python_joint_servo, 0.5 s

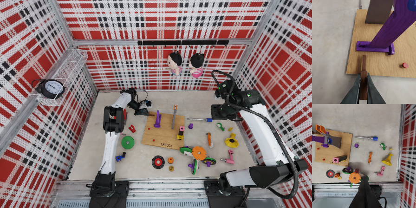R joints 12 81 97 -86 5 12, 280 -256 292, 35 -1 -94, 0 -100 0, 0. L joints -8 150 130 -71 45 91, 477 118 45, -11 -70 -70, -99 14 1, 14. Camera -126 56 880, 64 0 -77, -1 -100 0
right.servo_j([0.212, 1.412, 1.690, -1.493, 0.080, 0.206])
right.gripper.move(0.000)
left.servo_j([-0.132, 2.616, 2.274, -1.233, 0.790, 1.580])
left.gripper.move(0.014)

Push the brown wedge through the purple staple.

right.gripper.move(0.001)
left.servo_j([-0.132, 2.623, 2.288, -1.232, 0.791, 1.579])
left.gripper.move(0.000)
